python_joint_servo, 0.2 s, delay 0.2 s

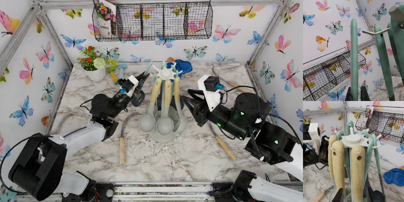R joints 47 50 58 -17 4 1, 223 -75 380, 71 69 -16, 70 -72 0, 29. L joints -29 82 38 68 18 16, 342 62 351, 62 -70 37, -58 -72 -39, 7. Camera -106 31 835, 56 1 -83, 0 -100 -2
right.servo_j([0.817, 0.880, 1.004, -0.293, 0.066, 0.014])
right.gripper.move(0.029)
left.servo_j([-0.501, 1.436, 0.666, 1.181, 0.320, 0.285])
left.gripper.move(0.007)

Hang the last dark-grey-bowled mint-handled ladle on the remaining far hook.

right.gripper.move(0.030)
left.servo_j([-0.503, 1.436, 0.669, 1.168, 0.326, 0.284])
left.gripper.move(0.000)
